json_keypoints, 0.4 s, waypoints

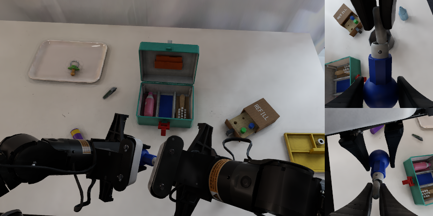R 132 5 258, 33 57 -75, 94 -27 21, 8. L 162 60 210, 27 -65 -71, -88 14 -45, 37. Camera 6 10 693, 50 2 -87, 5 -100 1
{"right": {"points": [92.0, -62.8, 348.5, 119.3, 9.0, 255.2, 145.2, 1.4, 261.1]}, "left": {"points": [130.7, 138.1, 295.2, 137.2, 63.9, 196.9, 187.8, 56.1, 222.9]}}

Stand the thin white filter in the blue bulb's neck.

{"right": {"points": [94.3, -52.7, 355.6, 125.3, 18.7, 263.7, 144.0, 13.2, 267.9]}, "left": {"points": [129.7, 138.9, 294.3, 153.7, 61.4, 205.3, 171.2, 58.7, 214.5]}}
